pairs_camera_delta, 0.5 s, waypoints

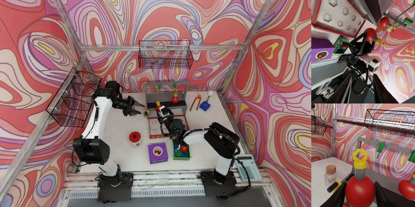R 31 35 839, -45 -75 48, 88 -46 10, 50. L -84 33 727, 83 27 49, 38 -91 -16, 40. Camera 891, -1 -64 -77

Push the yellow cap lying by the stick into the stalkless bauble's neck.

R: position x=+9 y=-23 z=+18 rotation rx=-4.1 ry=+7.2 rz=+22.9 grip=-2 | L: grip=+1
